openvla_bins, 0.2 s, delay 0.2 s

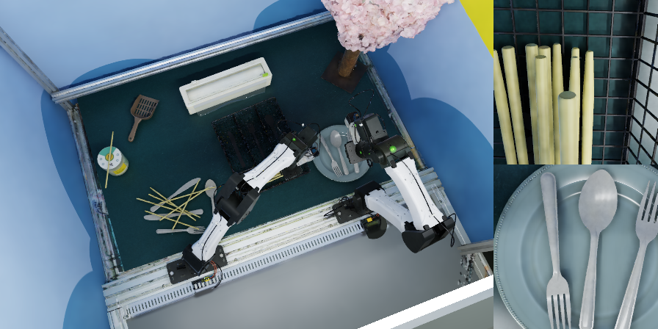R 341 -52 1247, -12 -7 99, 94 -32 9, 22. L 136 20 1376, -1 29 96, 41 87 -27, 4. Camera 1364, 0 -30 -95

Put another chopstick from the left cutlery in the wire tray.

128 128 128 128 128 128 63 128 128 127 128 128 128 0
